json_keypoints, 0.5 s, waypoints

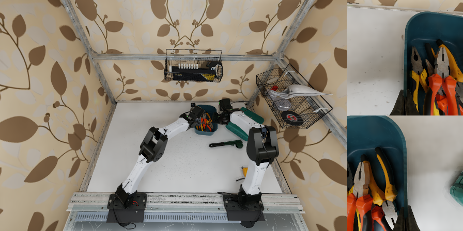R 486 -234 92, 48 7 -88, -13 -98 -15, 3. L 493 -78 94, 66 -21 -72, -12 -98 17, 3. Camera -117 56 896, 63 1 -78, 1 -100 -1
{"right": {"points": [428.8, -242.3, 197.0, 487.6, -223.3, 93.6, 484.6, -245.5, 90.2]}, "left": {"points": [413.6, -53.2, 180.0, 491.9, -89.4, 95.8, 494.8, -66.7, 91.9]}}

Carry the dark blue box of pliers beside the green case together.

{"right": {"points": [432.3, -242.5, 157.5, 491.5, -221.0, 54.8, 489.2, -240.6, 51.4]}, "left": {"points": [416.6, -53.3, 139.2, 495.5, -87.7, 55.0, 498.0, -68.1, 51.7]}}
